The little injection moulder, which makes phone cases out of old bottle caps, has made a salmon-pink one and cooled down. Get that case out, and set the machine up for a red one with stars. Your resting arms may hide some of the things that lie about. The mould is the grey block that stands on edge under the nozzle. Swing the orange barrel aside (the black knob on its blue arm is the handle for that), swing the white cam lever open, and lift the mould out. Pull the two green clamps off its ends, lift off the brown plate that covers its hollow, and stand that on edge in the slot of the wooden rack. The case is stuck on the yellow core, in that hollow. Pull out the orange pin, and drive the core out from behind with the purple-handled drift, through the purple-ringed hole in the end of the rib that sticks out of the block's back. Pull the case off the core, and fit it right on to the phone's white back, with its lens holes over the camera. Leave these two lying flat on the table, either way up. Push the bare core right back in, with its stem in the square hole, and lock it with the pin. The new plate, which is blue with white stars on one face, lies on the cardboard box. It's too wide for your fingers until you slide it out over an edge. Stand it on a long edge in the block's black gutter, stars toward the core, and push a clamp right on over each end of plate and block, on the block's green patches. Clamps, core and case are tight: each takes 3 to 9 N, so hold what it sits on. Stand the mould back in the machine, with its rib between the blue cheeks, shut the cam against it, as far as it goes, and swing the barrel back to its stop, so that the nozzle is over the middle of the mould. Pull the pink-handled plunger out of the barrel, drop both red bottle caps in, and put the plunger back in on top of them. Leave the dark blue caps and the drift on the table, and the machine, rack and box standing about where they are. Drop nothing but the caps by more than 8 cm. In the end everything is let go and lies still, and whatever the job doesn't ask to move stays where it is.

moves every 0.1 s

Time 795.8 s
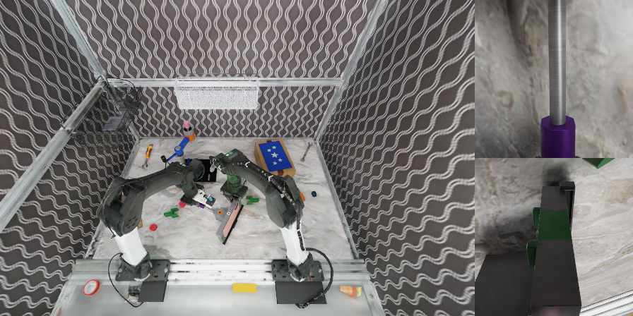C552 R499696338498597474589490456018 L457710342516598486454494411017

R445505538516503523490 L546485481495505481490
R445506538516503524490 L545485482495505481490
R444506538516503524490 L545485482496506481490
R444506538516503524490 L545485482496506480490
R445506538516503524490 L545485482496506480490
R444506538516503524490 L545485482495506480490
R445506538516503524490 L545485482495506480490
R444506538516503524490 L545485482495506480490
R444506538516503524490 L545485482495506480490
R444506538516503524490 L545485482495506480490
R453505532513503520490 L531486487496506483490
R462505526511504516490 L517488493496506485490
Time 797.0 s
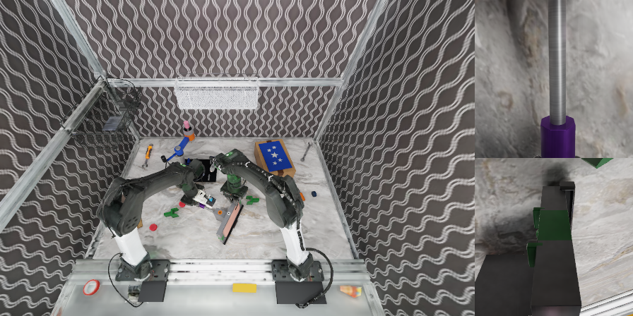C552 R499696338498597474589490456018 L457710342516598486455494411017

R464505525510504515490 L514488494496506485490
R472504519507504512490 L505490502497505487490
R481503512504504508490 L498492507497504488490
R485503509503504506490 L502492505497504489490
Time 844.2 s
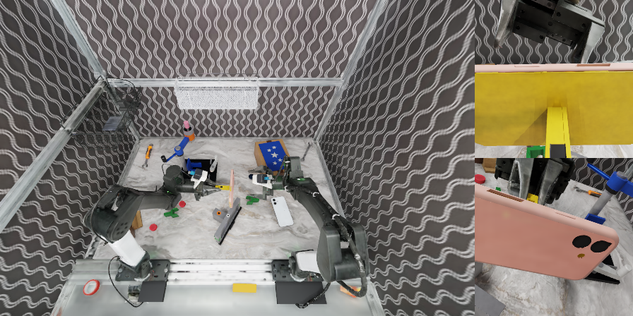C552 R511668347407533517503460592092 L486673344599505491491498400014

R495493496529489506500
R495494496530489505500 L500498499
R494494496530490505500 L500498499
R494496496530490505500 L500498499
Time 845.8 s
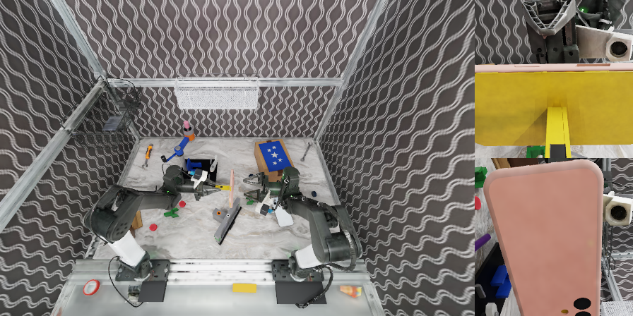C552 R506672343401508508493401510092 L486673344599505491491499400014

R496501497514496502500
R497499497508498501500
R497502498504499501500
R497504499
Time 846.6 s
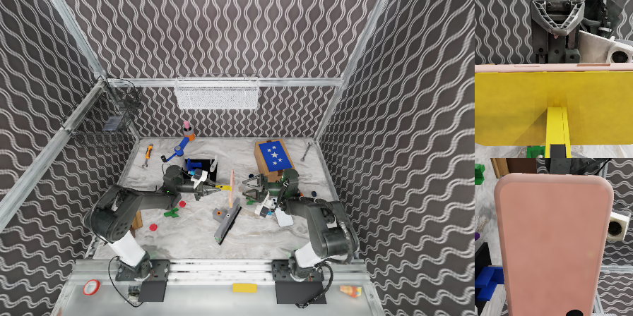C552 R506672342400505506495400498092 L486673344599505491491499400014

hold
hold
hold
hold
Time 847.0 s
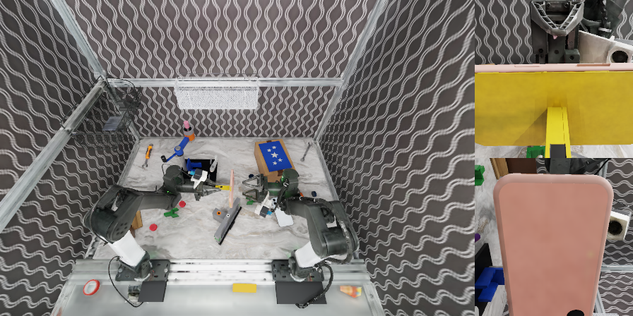C552 R505672342400505506495400499092 L486673344599505491491499400014

R500501501477501500500
R500501501454502501500
R500500501436502502500
R500498501427502503500
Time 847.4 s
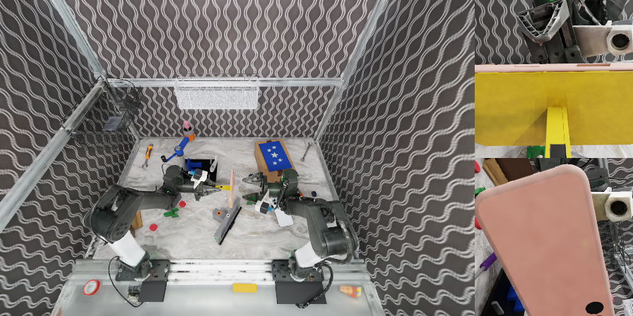C552 R505672342400506505497408538092 L486673344599505491491499400014

R500497501422503503500
R500497501420503503500
R500497501419503504500
R500496501419503504500
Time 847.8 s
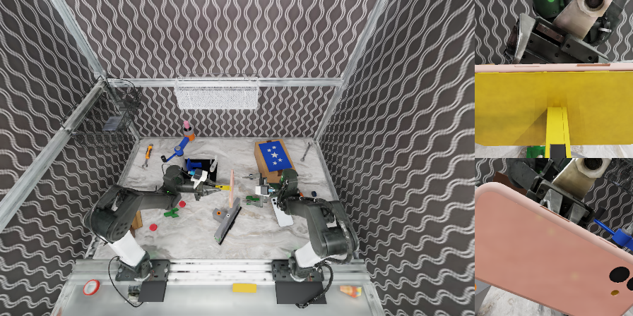C552 R505672343400505504502460592092 L486673344599505491491499400014

R500495501419503504500
R500496501419502504500
R500496500419502504500
R500496501420502504500
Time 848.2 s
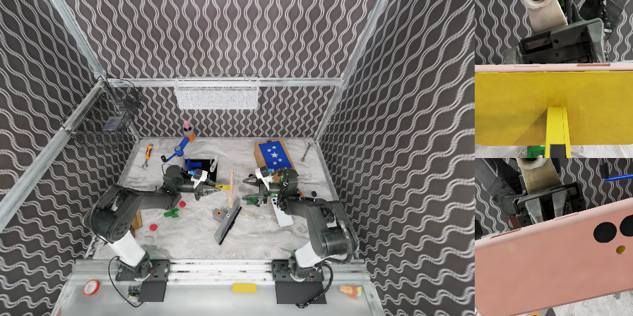C552 R505671344400503504505537593092 L486673344599505491491499400014

R500496500420502504500
R500496500421502504500
R500496500421502504500
R500496500422502504500
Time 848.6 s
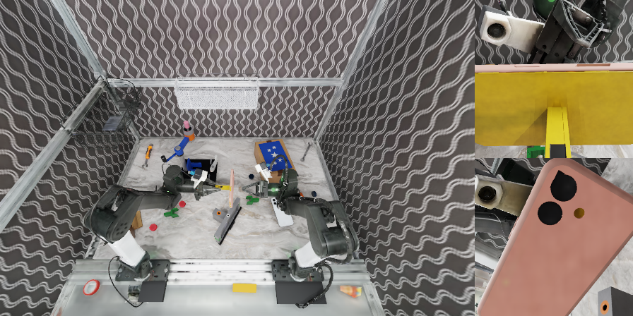C552 R506671344400501505504588546092 L486673344599505491491499400014

R500496500444502503500
R500496500467501502500
R500496501486500501500
R500496501495500500500
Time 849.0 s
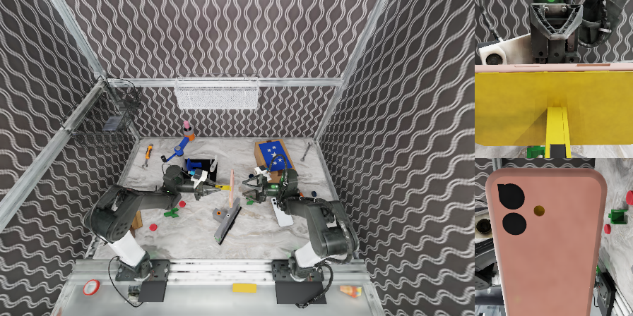C552 R506672345400501506501600500092 L486673344599505491491499400014

R500496500
R500496501
R500494501503500500500
R500494501504500501500
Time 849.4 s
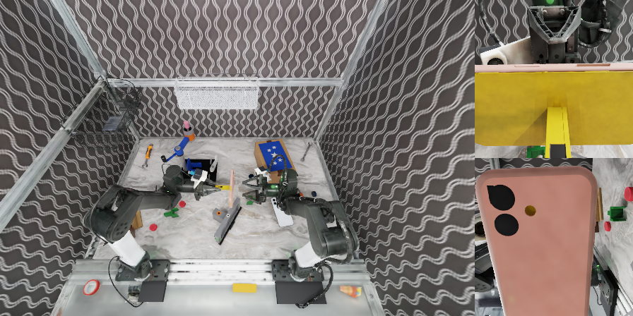C552 R506673345400502506501600496092 L486673344599505491491499400014

R500493501505500501500
R500493501505500501500
R500495501504500500500
R500496501503500500500
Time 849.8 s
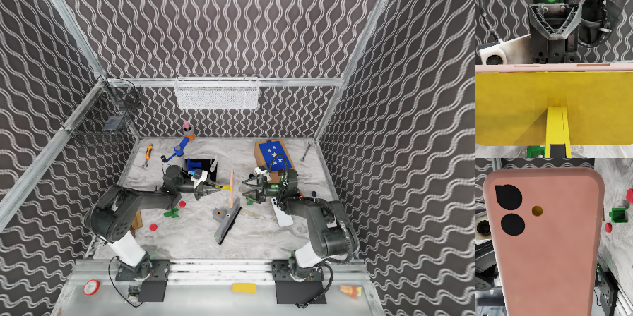C552 R506671345400501506501600498092 L486673344599505491491499400014

R500497501
hold
hold
hold
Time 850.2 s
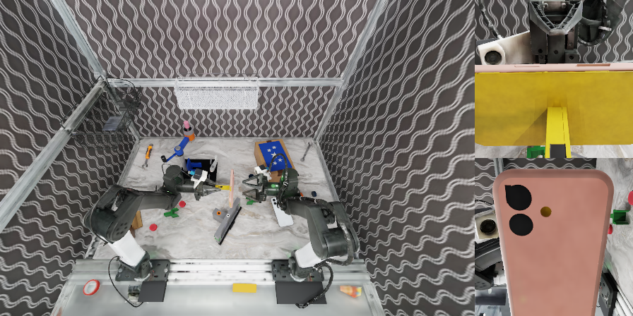C552 R506671345400501506501600500092 L486673344599505491491499400014

R492498505501501500500
R484495509501502500500
R483495511
R484500508
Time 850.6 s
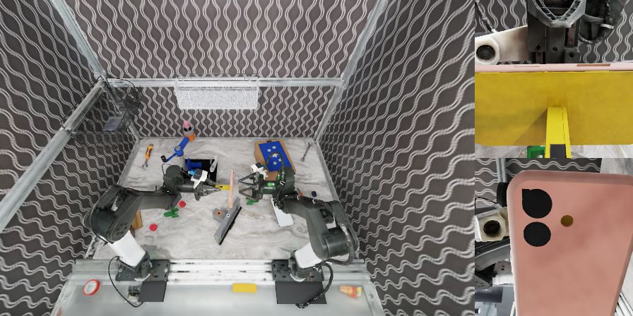C552 R501668346400501505501600504092 L486673344599505491491499400014

R487507504496502499500
R488511501495501499500
R491510501495501499500
R492510502495501500500
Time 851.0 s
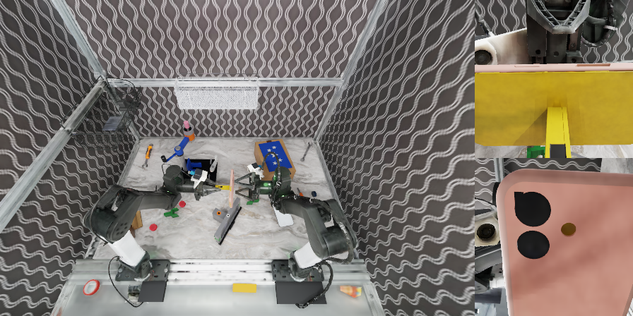C552 R498669345400501505501600504092 L486673344599505491491499400014

R492509503495501500500
R491508503496501500500
R491506503496501500500
R492505503497501500500
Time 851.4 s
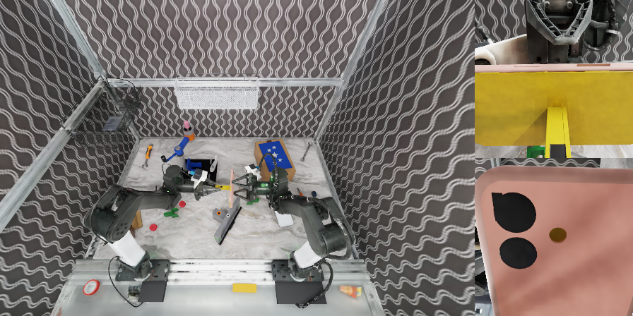C552 R495670345400501504501600502092 L486673344599505491491499400014

R494504504
R497504505
R498504505
R499504504
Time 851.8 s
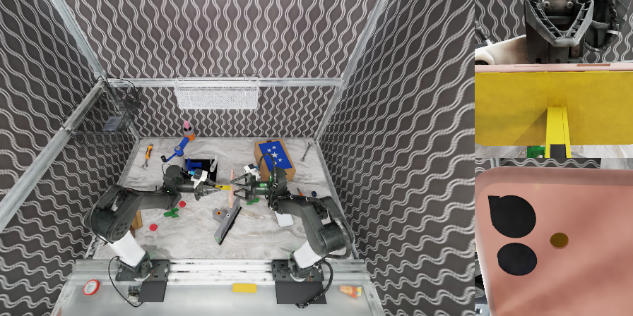C552 R494670345400501504501600502092 L486673344599505491491499400014

R499505504
R499504504
R499504503
R499501502
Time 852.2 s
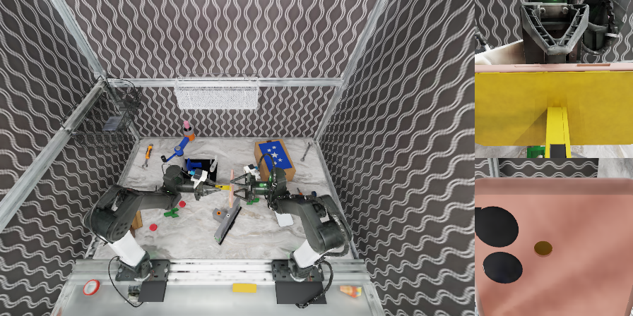C552 R494671346400502505502600500092 L486673344599505491491499400014

hold
hold
hold
hold
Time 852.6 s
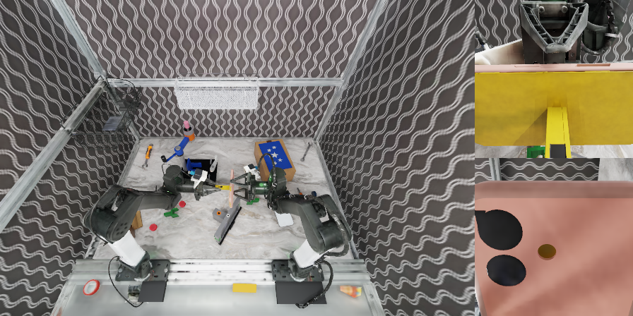C552 R494671346400501505501600500092 L486673344599505491491499400014

hold
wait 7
R500501499500500500473
R500501499500500500474
R500501500500500500486
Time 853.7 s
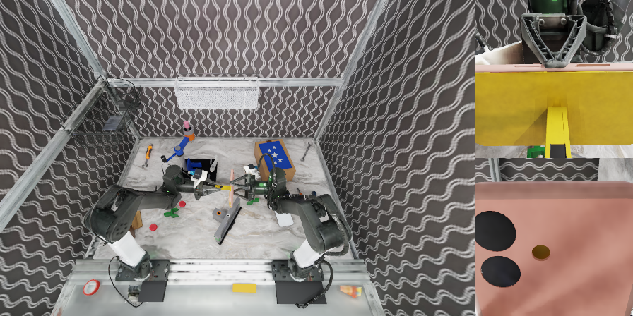C552 R494671346400501505501600499075 L486672344599505491491499400014

R500500499500500500492
R500500499500500500492
R500500499500500500492
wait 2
R513502495500499499490
R525503490500498499490
R533503489
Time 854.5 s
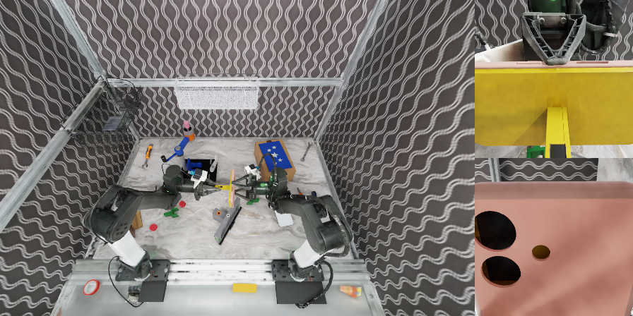C552 R497671346400502506502600500075 L486672344599505491491499400014

R537502489
R533497492501498500490
R530494494502499499490
R529496493502505494490
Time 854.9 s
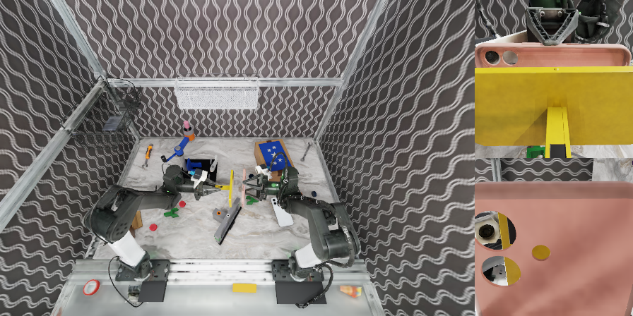C552 R507671346400503509503600501075 L486672344599505491491499400014

R528497493502510490490
R527500492502514486490
R528507493500517482490
R528514494497517480490
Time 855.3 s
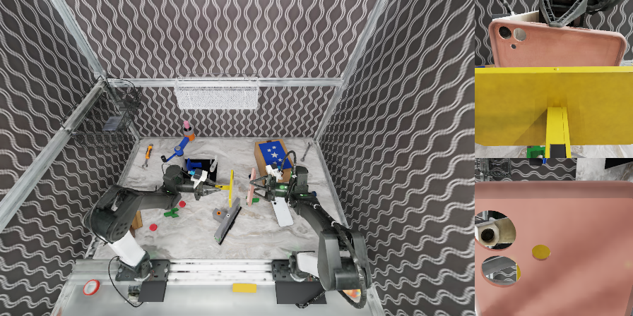C552 R514668345403512522514599506075 L486672344599505491491499400014

R529515494496515478490
R528515493497513477490
R528516491496511475490
R528517488496508474490
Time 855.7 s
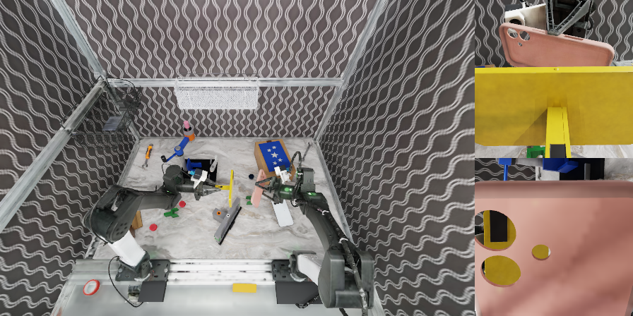C552 R522671345412532536535594502075 L486672344599505491491499400014

R528516488496506473490
R529518488495504473490
R528519487494502473490
R526520486493500473490
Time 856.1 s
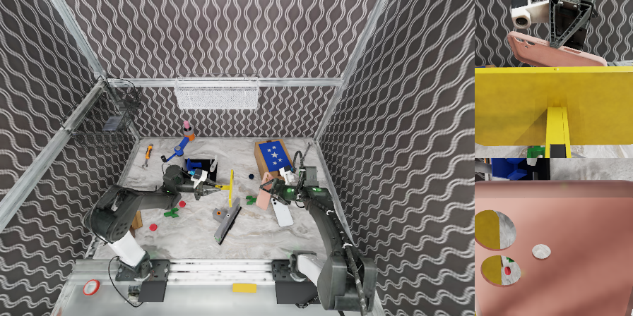C552 R531676344428557539561579496075 L486672344599505491491499400014

R524520486493497473490
R524521486492495473490
R525522486491494473490
R525521486491492474490
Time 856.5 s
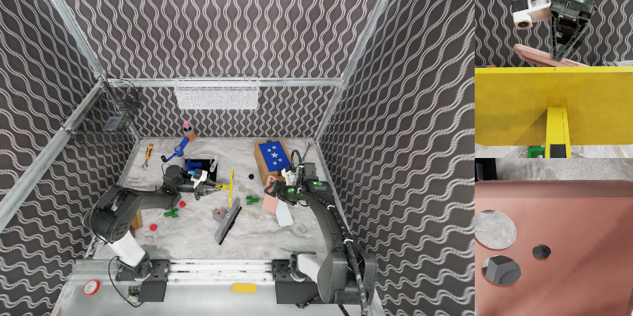C552 R538682343445576534580560495075 L486672344599505491491499400014

R525521485490491474490
R525520488490491475490
R524520489490491476490
R524520489489490477490
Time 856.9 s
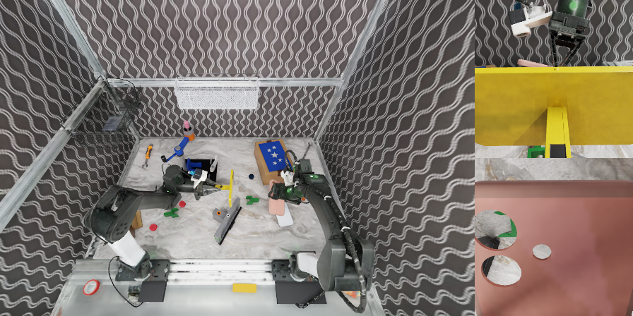C552 R544688342463590524592539498075 L486672344599505491491499400014

R524520488489489478490
R524519488488487478490
R524519487487486478490
R524518488487486479490
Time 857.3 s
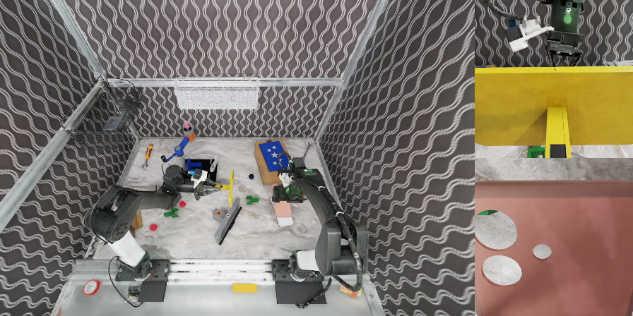C552 R550694341478597514598521506075 L486672344599505491491499400014

R522517489488488480490
R518512489490491485490
R513510489492494490490
R509509489493496494490
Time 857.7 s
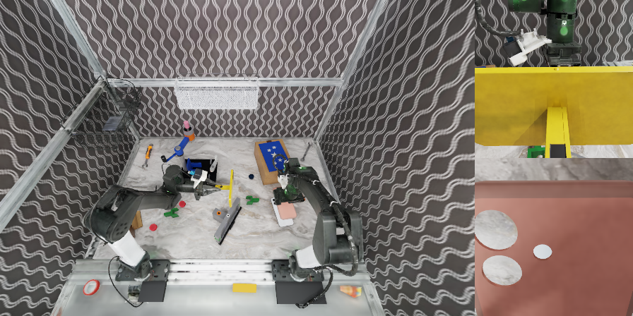C552 R554700341493600505599506515075 L486672344599505491491499400014

R506509488494498496490
R504511488494498497490
R503513487493499498490
R503515485493499498490
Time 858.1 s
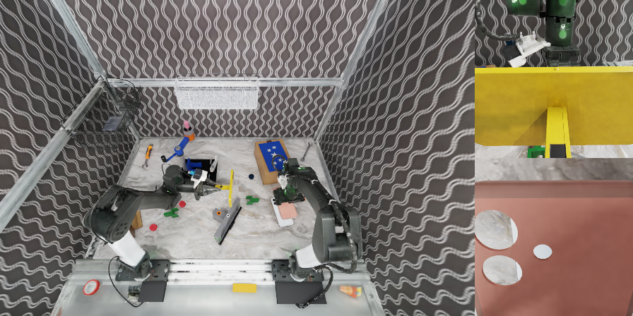C552 R555701342495600505599504516075 L486672344599505491491499400014

R503515485492499498490
R503512485493499498490
R502509486493499499490
R502507485494499499490
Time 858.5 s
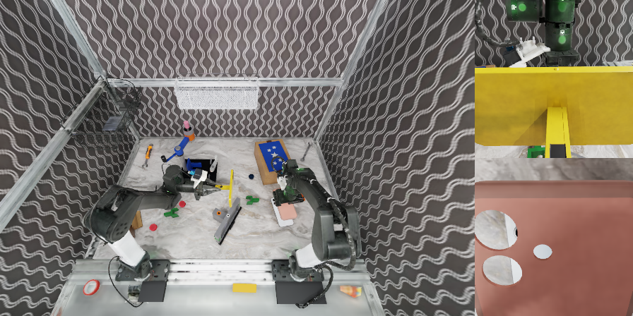C552 R555704342497600504599503517074 L486672344599505491491499400014

R502506484493499499490
R502506484493500499490
R502505484493500500490
R502504485494500500490
